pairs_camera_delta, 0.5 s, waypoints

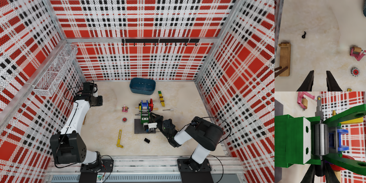R 105 173 882, -52 -50 69, -1 -81 -59, 16. L -279 74 850, -5 14 99, 100 -7 6, 22. Camera 895, 0 -64 -77

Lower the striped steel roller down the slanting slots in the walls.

R: position x=+1 y=+0 z=+0 rotation rx=-0.3 ry=+0.5 rz=+0.2 grip=+15 | L: position x=+1 y=+0 z=+0 rotation rx=+0.0 ry=+0.1 rz=+0.0 grip=+1
